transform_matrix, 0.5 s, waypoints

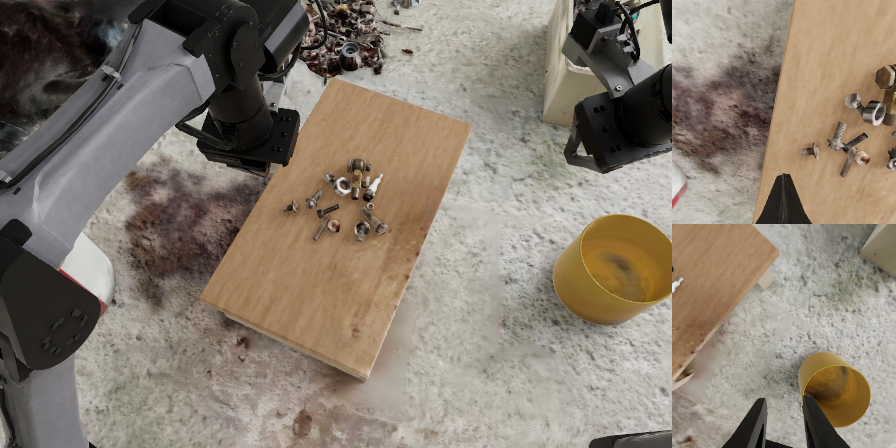R 322 -264 275, 30 12 -95, 33 -94 -2, 28. L 357 92 189, 10 -6 -99, -22 -98 4, 0. Camera 2 -3 723, 46 1 -89, 0 -100 -1
right matrix: 0.894 0.335 0.297 0.322 0.312 -0.942 0.121 -0.264 0.320 -0.016 -0.947 0.275; gripper: 0.028
left matrix: 0.971 -0.217 0.101 0.357 -0.212 -0.975 -0.059 0.092 0.111 0.036 -0.993 0.189; gripper: 0.000

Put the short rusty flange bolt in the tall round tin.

right matrix: 0.891 0.338 0.303 0.319 0.315 -0.941 0.123 -0.263 0.327 -0.014 -0.945 0.277; gripper: 0.027
left matrix: 0.827 -0.554 0.100 0.350 -0.550 -0.833 -0.063 0.092 0.119 -0.003 -0.993 0.188; gripper: 0.030
